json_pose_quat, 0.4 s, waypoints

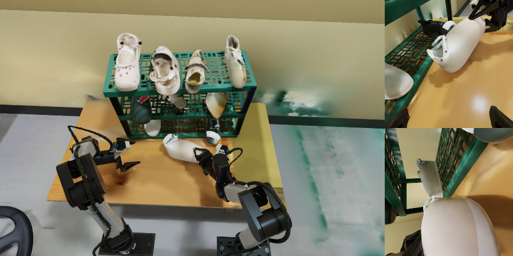R 362 -33 105, 74 56 -36, -20 -33 -92, 59. L 345 241 127, 39 -85 -34, -92 -36 -16, 93. Camera -89 -14 998, 55 1 -83, 4 -100 2
{"right": {"position": [0.362, -0.033, 0.105], "rotation": [0.487, -0.763, 0.315, -0.285], "gripper": 0.059}, "left": {"position": [0.345, 0.241, 0.127], "rotation": [0.268, 0.651, -0.497, 0.507], "gripper": 0.093}}

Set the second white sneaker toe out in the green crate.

{"right": {"position": [0.373, -0.030, 0.171], "rotation": [0.538, -0.670, 0.354, -0.370], "gripper": 0.018}, "left": {"rotation": [0.269, 0.651, -0.498, 0.506]}}
